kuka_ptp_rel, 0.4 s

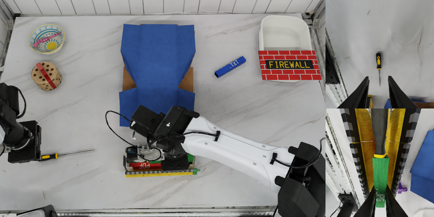R joints 58 105 83 -69 1 -34, 179 -23 90, 1 -2 -100, 100 4 0, 19. L joints 14 77 54 -66 0 -84, 205 354 84, 0 0 -100, 99 14 0, 41. Camera -7 6 846, 40 0 -91, -1 -100 0

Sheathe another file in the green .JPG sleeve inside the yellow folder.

R: PTP_REL {A1 -0.07, A2 0.20, A3 -3.65, A4 3.83, A5 0.00, A6 -0.06}
R: GRIP(0.0)
L: GRIP(42.4)
